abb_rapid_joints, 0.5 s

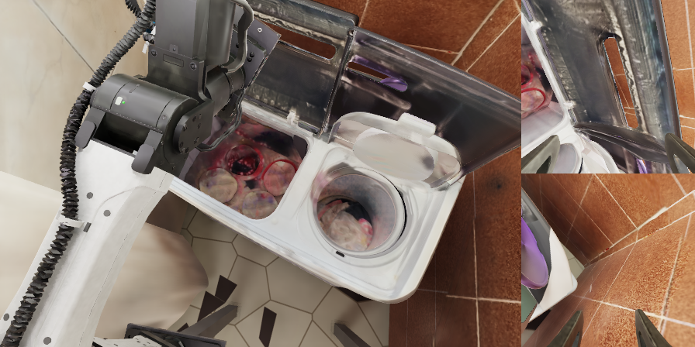R joints -19 106 121 -59 -18 -57, 470 -341 741, 75 7 -65, 49 -72 49, 47. L joints -15 101 108 -47 -5 -72, 476 119 721, 76 -11 -64, 53 -47 71, 94. Camera 186 25 1102, 29 11 -95, 15 -99 -7
T_ROB_R: MoveAbsJ [-19.4,105.6,120.9,-59.0,-18.3,-57.1], vmax, fine, tool0;
T_ROB_R: g_MoveTo 46.9;
T_ROB_L: MoveAbsJ [-14.8,100.6,107.9,-47.2,-5.5,-71.5], vmax, fine, tool0;
T_ROB_L: g_MoveTo 94.0;

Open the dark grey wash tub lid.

T_ROB_R: MoveAbsJ [-19.0,105.5,121.9,-57.8,-19.4,-57.6], vmax, fine, tool0;
T_ROB_R: g_MoveTo 46.2;
T_ROB_L: MoveAbsJ [-18.1,107.6,116.6,-41.8,-12.9,-85.4], vmax, fine, tool0;
